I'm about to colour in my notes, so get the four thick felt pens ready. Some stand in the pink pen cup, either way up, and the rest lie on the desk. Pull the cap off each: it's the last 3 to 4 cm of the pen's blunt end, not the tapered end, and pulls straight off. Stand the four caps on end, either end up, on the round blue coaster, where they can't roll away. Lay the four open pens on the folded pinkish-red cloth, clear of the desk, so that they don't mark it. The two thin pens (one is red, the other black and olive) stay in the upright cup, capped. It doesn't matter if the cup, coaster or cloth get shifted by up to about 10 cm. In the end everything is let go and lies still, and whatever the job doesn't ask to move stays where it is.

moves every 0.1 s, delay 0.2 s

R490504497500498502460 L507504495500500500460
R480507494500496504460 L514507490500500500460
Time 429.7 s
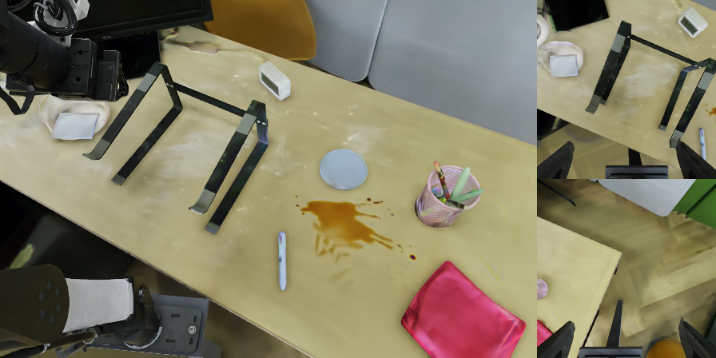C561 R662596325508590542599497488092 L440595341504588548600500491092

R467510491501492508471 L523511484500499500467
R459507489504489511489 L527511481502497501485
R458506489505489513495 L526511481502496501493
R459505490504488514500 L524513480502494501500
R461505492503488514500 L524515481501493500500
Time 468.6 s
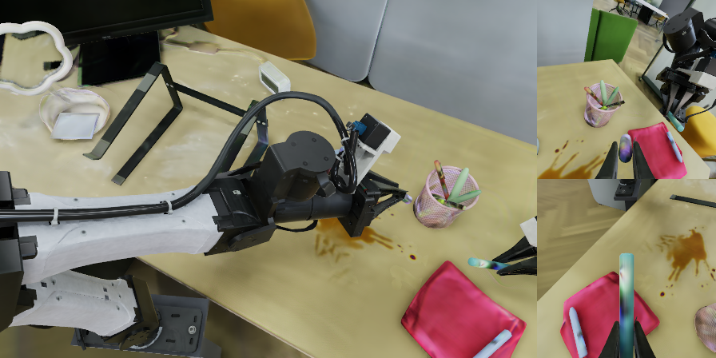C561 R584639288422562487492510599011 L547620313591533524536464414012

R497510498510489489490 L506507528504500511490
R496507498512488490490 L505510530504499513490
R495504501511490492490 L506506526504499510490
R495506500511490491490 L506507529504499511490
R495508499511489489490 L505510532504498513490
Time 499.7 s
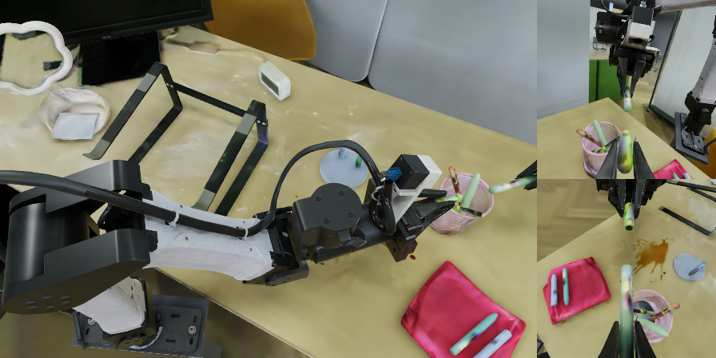C561 R593621316425563481474499597012 L562615306595499531531485406012

R504501510 L491499500
R504501510 L491499501
R504501510 L493498500
R503501508 L496499501
R502501504 L498501502
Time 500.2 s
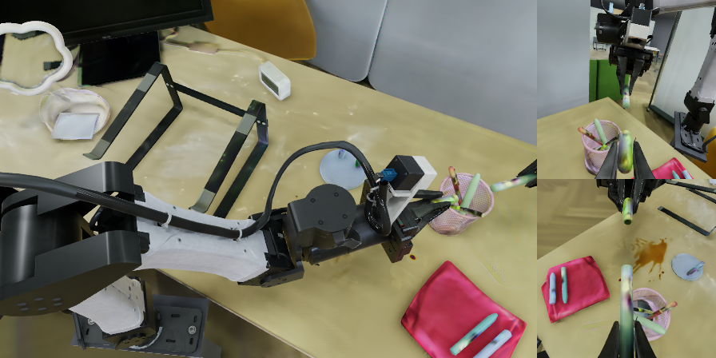C561 R593621317425563481474498597012 L560615305595498531531485406012

R501501502 L499501502
L499501502
L499501502
hold
hold
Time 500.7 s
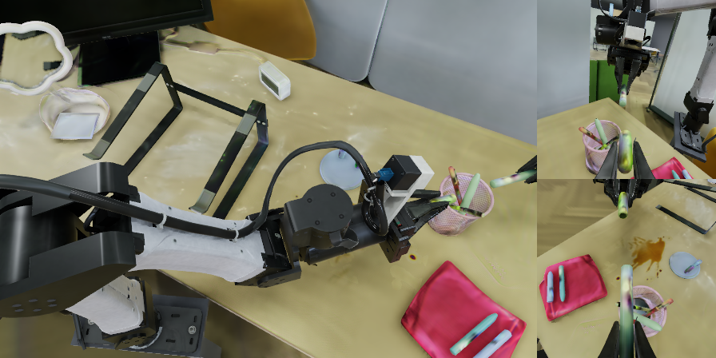C561 R594621318425564482475498597012 L560615306595498532531485406012

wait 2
R498504496 L496508509498499505490
R497507491500499499490 L492517518496499510490
R494513482499498498490 L490519524494499514490
R492519473498497497490 L491517523493500516490
R489521465498495497490 L495509520493501515490
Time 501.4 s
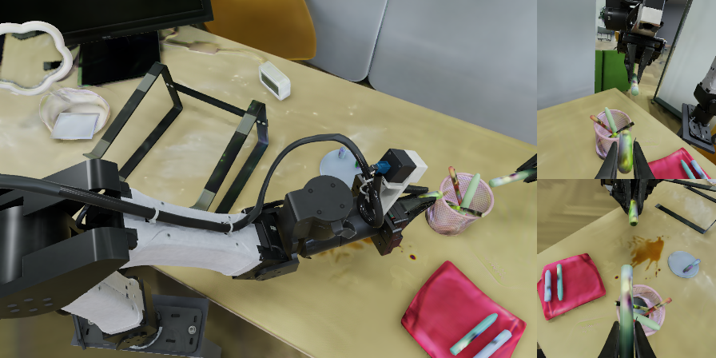C561 R594623318425564482474497597012 L556623312593514535537485408012

R488522461499495496490 L500497519494501513490
R489524460499494496490 L501494518495501512490
R489525460498494495490 L502494518495501512490
R490526461498494494490 L502496519495501513490
R490527461498493494490 L503499520494501514490
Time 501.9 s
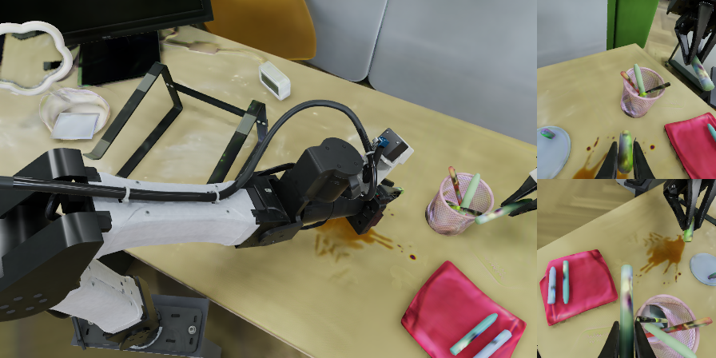C561 R589632307430567477466497594012 L550633320582547533545485412012

R491527461499493494490 L504506520494501516490
R492527462499494494490 L504512520493501517490
R493528462499494493490 L504513520493501517490
R494529462498495493490 L504511521494501517490
R494530463498495493490 L504512522494500517490
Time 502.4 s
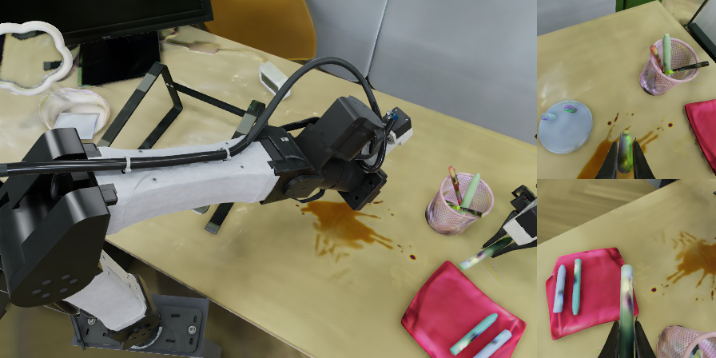C561 R584643294437572471455497589012 L546638327563573527550488415012

R495531464498496494490 L504513523494500517490
R496529467498497495490 L502516525494500517490
R499528469497498495490 L501518526495499518490
R500524475497499495490 L500521528495499518490
R502521478497500496490 L499524529496499519490
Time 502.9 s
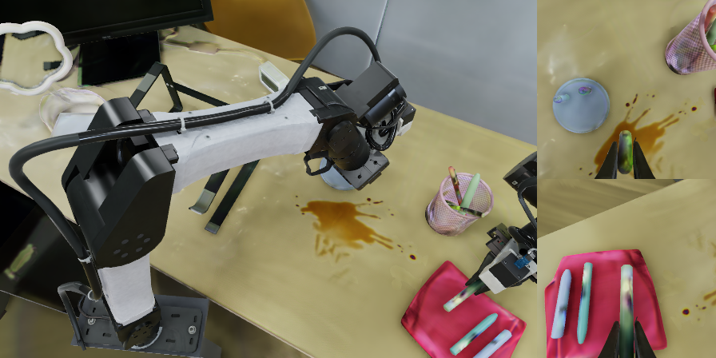C561 R579654283443575467448498585012 L542644334539591515554491417012

R503519482497501496490 L499529527496499518490
R505517484496501496490 L500530523498499515490
R505514486496501496490 L502529519498500513490
R505512487497500497490 L503519514500500508490
R505512487497500497490 L505517511501500504490
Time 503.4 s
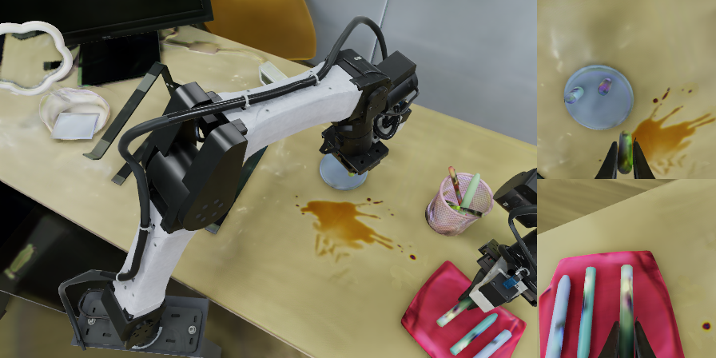C561 R578659280444576467448498586012 L540654341514599506557497418012

R505511488497500497490 L504516507
R505511488497500497490 L504518506
R505511488497499497490 L504520506
R506510488497499497490 L502520504500500503490
R506510488497499498490 L499523502499500504490
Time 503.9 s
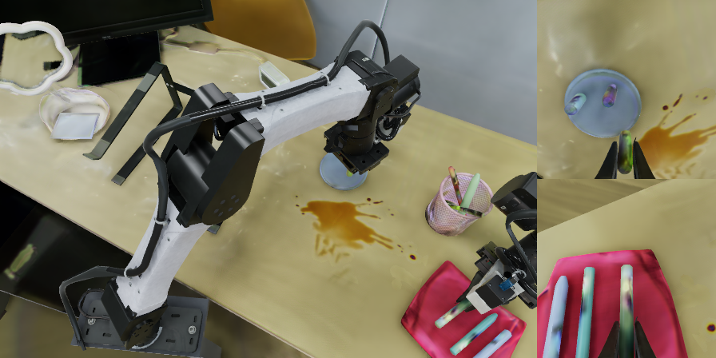C561 R578660280444576467449499586012 L541656344514599507557498418012

R505510488 L499525502500500504490
R505510488498499498490 L499523502500500503490
R506510488497499498490 L499522502500500504490
R506510488497499498490 L499521501499500503490
R506510488497500498490 L500520502499500503490
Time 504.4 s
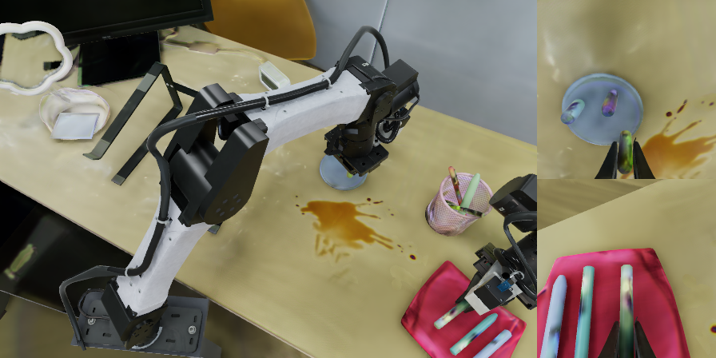C561 R578661280444576467448499586012 L541659344513599507557499418012

R505509488498500498490 L500519501499500503490
R505508488497500498490 L500518501499500503490
R505507489497499498490 L500516501
R505506489497499498490 L500516501
R505506489498499498490 L500516501
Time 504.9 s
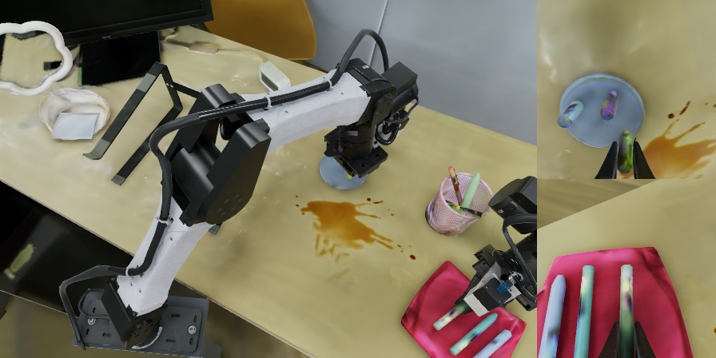C561 R578662279444576467449499586012 L541660344512599507557499418012

R504505490 L500513502
R503503494 L500507501
R501500499 L501501502
L501500502
hold
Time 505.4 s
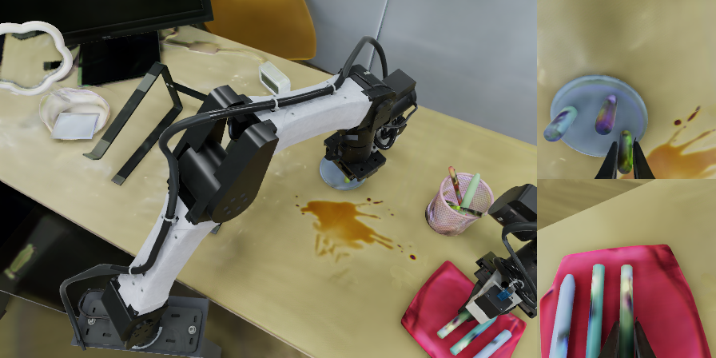C561 R580664277446576465448502585012 L540664344510599506557499418012

hold
hold
hold
hold
hold
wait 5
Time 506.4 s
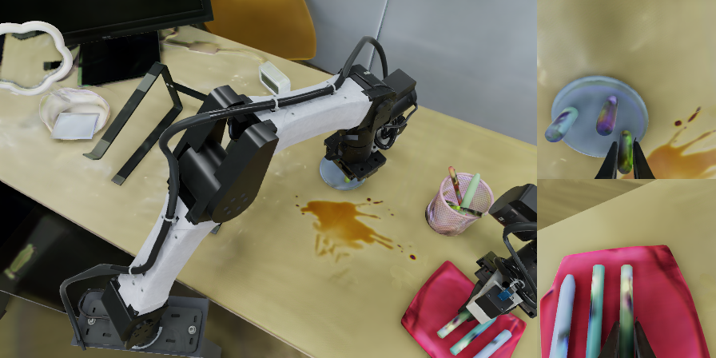C561 R580664277445576465448502585012 L541664344510599506557499418012

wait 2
R500500500500500500514 L500500499500500500514
R500500500500500500514 L500500499500500500513
R500500500500500500511 L500500499500500500510
L501497498
L501496498
